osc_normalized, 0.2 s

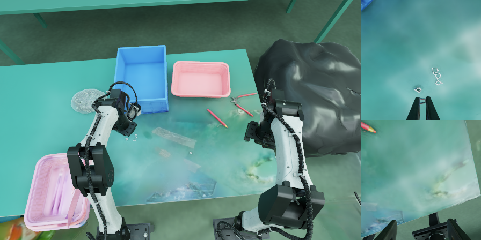R 292 -298 174, 0 1 -100, -42 -91 -1, 59. L 418 222 53, 2 -1 -100, -54 -84 0, 8. Camera 47 -16 899, 44 -1 -90, -6 -100 -2

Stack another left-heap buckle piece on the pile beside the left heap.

[0.000, 0.000, 0.000, 0.000, 0.000, 0.000, -0.29, -0.015, 0.029, 0.000, -0.003, 0.016, 0.226, 0.91]
